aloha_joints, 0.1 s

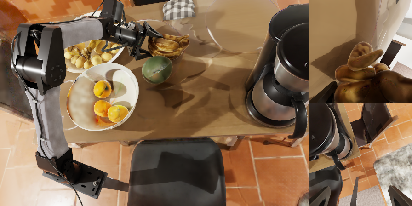R joints -12 77 100 -83 -5 -12, 282 -354 324, 49 0 -87, 2 -100 1, 92. L joints 3 131 92 -23 48 -54, 513 206 57, 34 -73 -59, 52 -38 76, 77. Camera 45 -75 689, 35 29 -89, 33 -93 -17
[0.045, 2.280, 1.610, -0.396, 0.845, -0.946, 0.84, -0.212, 1.345, 1.743, -1.455, -0.093, -0.211, 1.00]

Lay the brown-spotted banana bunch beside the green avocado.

[0.045, 2.280, 1.610, -0.396, 0.845, -0.946, 0.83, -0.212, 1.345, 1.743, -1.455, -0.093, -0.211, 1.00]
